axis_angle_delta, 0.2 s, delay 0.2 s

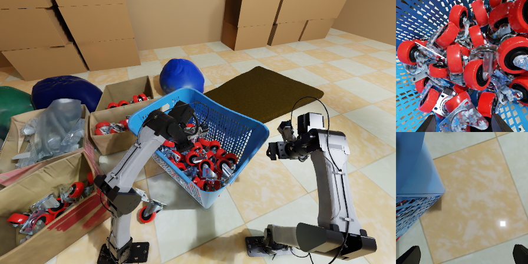R 279 -350 297, 46 2 -89, 1 -100 -2, 92. L 349 35 297, 40 -26 -88, -89 -33 -31, 56. Camera -90 13 833, 68 -4 -73, -4 -100 1

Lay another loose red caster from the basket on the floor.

right position: 0.0 0.0 0.0; rotation: -0.36 -0.74 0.56 0.1
left position: 3.5 -1.6 -2.7; rotation: -0.41 0.42 0.81 6.2; gripper: 5.7
